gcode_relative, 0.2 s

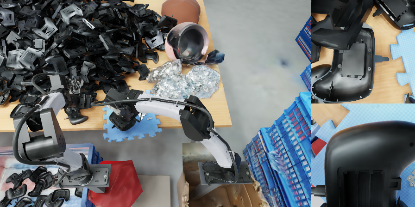R 237 158 70, 15 27 -95, 76 -65 -7, 65. L 345 357 90, 52 -16 -84, -13 -99 11, 84. Camera -192 21 886, 55 -2 -84, -2 -100 1

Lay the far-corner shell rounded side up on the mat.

T1 G91 G1 X0.5 Y0.5 Z-13.9 A-1.2 B0.5 C-0.2 S23.6
T2 G91 G1 X0.1 Y-0.5 Z1.1 A0.1 B-0.2 C-0.1 S83.6
